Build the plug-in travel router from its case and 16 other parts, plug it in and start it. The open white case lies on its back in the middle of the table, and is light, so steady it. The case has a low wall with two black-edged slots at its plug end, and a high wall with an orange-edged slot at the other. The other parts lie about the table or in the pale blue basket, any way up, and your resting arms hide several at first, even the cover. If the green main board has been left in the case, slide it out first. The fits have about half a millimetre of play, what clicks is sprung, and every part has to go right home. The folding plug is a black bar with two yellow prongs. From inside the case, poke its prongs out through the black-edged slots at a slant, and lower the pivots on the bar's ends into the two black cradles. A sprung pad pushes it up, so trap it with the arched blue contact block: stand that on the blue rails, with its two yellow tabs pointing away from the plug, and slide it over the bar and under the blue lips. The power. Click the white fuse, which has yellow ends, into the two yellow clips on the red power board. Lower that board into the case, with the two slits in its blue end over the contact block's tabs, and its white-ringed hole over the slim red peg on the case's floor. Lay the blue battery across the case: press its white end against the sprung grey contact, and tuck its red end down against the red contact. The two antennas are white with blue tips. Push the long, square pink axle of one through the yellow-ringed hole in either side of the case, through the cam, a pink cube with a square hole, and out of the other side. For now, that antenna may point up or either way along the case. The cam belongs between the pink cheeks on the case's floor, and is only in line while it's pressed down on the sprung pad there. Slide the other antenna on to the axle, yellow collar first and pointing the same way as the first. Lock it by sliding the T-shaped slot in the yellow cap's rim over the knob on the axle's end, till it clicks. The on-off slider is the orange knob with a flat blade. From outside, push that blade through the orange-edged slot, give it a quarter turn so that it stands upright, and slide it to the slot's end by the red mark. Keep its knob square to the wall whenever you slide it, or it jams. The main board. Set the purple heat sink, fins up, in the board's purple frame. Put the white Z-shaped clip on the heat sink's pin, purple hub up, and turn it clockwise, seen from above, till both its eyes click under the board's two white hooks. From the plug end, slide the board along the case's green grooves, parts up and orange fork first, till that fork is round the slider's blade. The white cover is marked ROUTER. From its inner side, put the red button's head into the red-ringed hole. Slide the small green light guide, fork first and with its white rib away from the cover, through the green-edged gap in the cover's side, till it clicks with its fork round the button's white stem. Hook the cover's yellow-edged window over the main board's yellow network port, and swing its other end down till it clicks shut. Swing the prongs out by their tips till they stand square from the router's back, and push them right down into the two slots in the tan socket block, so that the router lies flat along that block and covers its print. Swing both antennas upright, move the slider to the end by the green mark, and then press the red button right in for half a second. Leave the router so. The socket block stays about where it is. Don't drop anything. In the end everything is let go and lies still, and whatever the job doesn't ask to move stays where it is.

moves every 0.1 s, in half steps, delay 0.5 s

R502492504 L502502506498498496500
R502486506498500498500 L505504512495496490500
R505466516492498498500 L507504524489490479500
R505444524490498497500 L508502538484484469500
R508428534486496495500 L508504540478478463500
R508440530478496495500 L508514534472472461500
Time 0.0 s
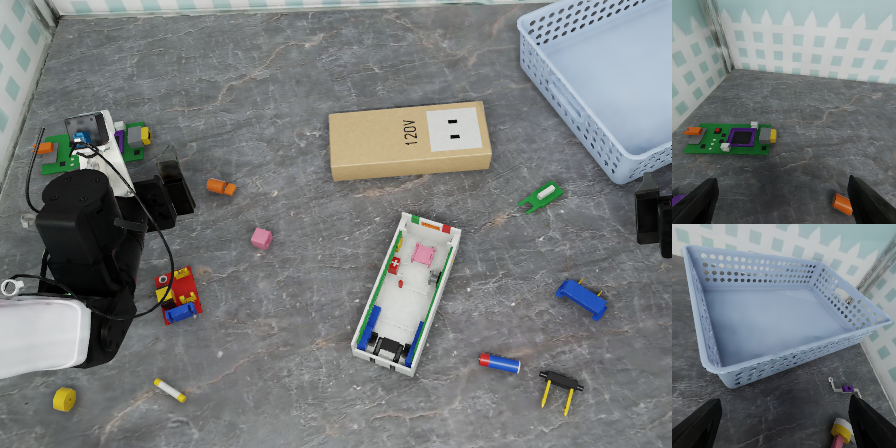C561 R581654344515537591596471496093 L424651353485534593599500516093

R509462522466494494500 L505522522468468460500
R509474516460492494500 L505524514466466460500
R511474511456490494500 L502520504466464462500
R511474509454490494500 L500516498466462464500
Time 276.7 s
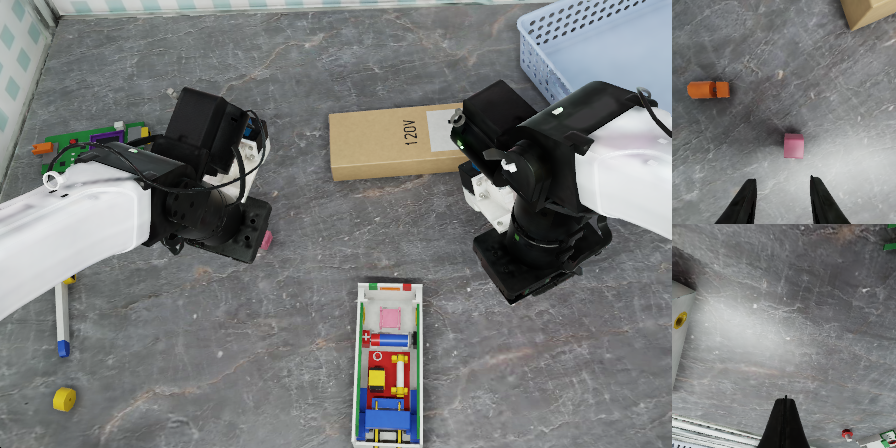C561 R533658312504600497589498546000 L455666335507594533594505466038

L514506495499504490500
L510504495500504494500
L506500498
hold
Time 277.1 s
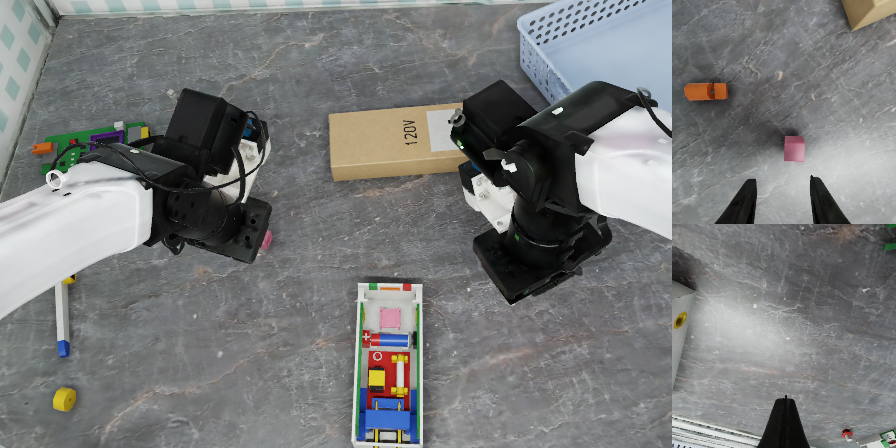C561 R533658312504600497589498546000 L456666336508594533594504466038

hold
hold
hold
hold
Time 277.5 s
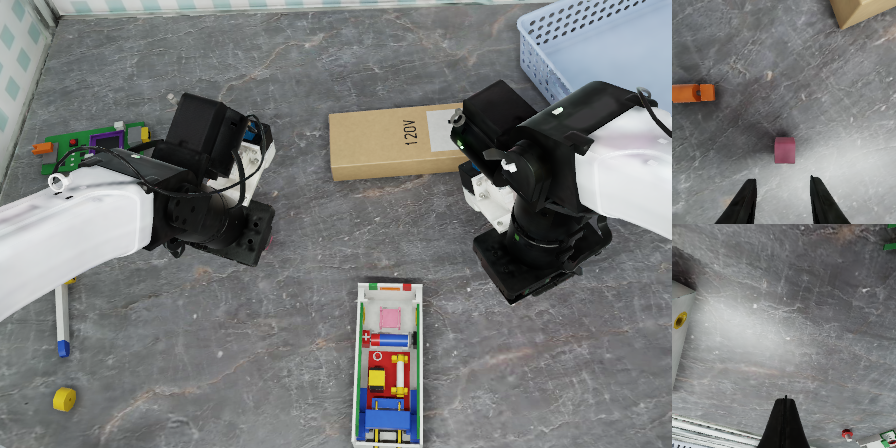C561 R533658312504600497589498546000 L457667335512594532593500464038

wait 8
L502506502
L502512504498500500500
L504522508
L507528510496500502500
L507534512
L507528510
L507520514
L509518516
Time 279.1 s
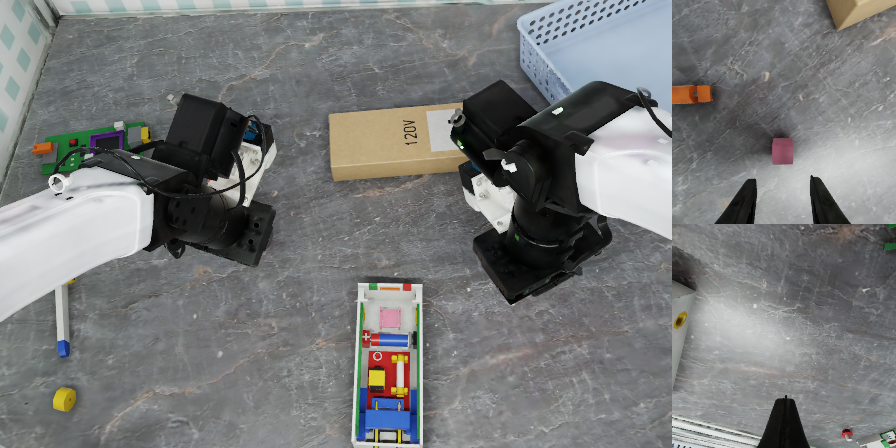C561 R533658312504600497589498546000 L458667335513594532593500464038

L507522514
L507522512
L505520512
L504516508
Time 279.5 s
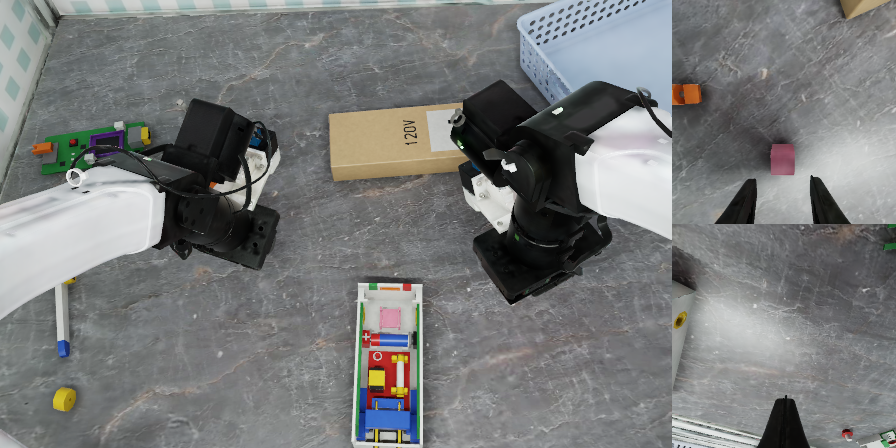C561 R533658312504600497589498546000 L458671335512595530593500464038

L502514506
L502512504
L502512504
L502514502
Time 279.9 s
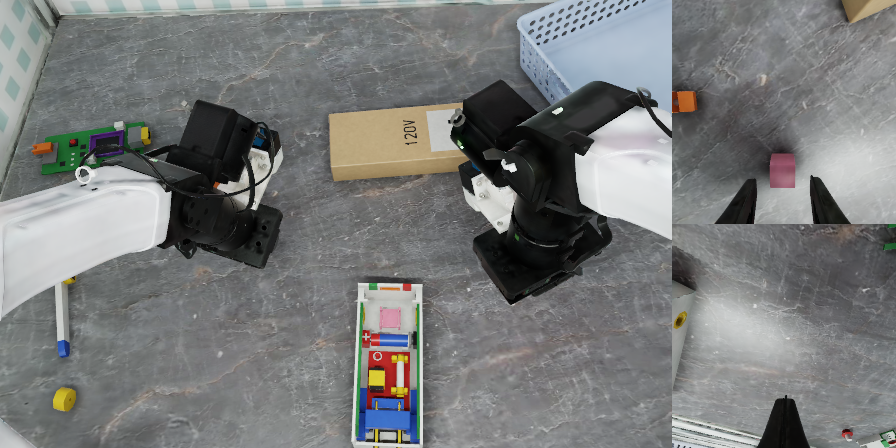C561 R533658312504600497589498546000 L458673337512594531593500464038

L502514502
L500510502
L500504502
hold
